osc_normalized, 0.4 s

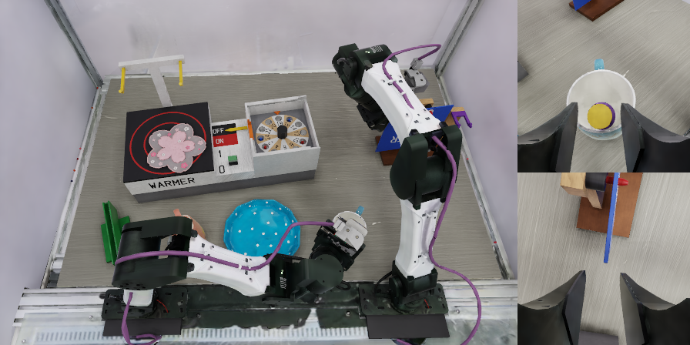R 405 -287 175, 19 -64 -74, -97 -26 -3, 31. L 118 -167 144, 77 -62 -17, -64 -77 -8, 41. Camera -193 7 938, 51 2 -86, -1 -100 -3

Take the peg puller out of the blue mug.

[0.000, 0.000, 0.000, 0.000, 0.000, 0.000, 0.27, 0.002, -0.001, 0.003, -0.002, 0.004, -0.007, 1.00]
